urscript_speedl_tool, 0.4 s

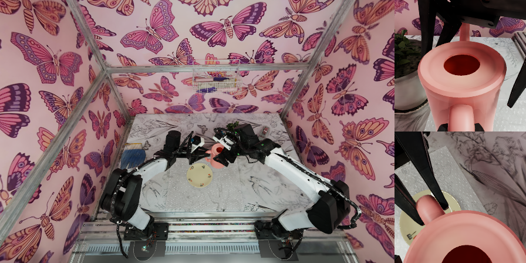R 103 681 419, -61 72 34, 52 3 85, 92. L 41 692 419, 97 22 9, 9 -1 -100, 18. Camera 895, -1 78 63, 100 1 0

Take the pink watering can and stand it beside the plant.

speedl(in_tool([0.001, -0.001, -0.001, 0.00, 0.01, 0.01]), a=5) # right
rq_move(0) # right
speedl(in_tool([0.000, 0.000, 0.000, 0.00, 0.00, 0.00]), a=5) # left
rq_move(255) # left
